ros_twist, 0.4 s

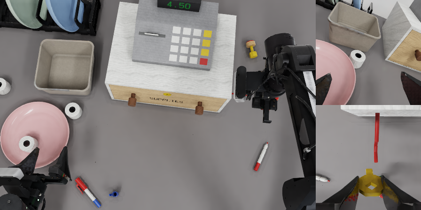R 425 -266 120, 1 -1 -100, 100 -6 1, 28. L 242 270 127, 93 -13 -35, 2 -92 40, 86. Camera 160 5 907, 28 0 -96, 6 -100 2

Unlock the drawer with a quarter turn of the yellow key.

right_twist: {linear: {x: -0.029, y: 0.049, z: 0.172}, angular: {x: -0.04, y: -0.69, z: 0.02}}
right_gripper: {position: 0.000}
left_twist: {linear: {x: 0.000, y: 0.000, z: 0.000}, angular: {x: 0.00, y: 0.00, z: 0.00}}
left_gripper: {position: 0.086}
